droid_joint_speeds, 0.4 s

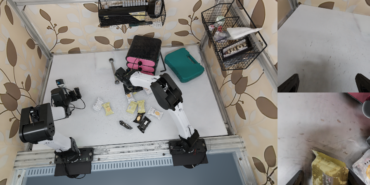R joints 41 128 95 -46 20 31, 385 -40 20, 35 -13 -93, 11 -98 18, 61. L joints 10 89 23 35 5 -4, 373 357 70, 85 6 -52, 14 -98 11, 90. Camera -193 -37 969, 50 -3 -87, -8 -100 -1

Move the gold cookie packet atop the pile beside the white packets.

[0.00, -0.02, 0.02, -0.03, -0.01, -0.01, 0.38, 0.00, 0.00, 0.00, 0.00, 0.00, 0.00, 0.00]
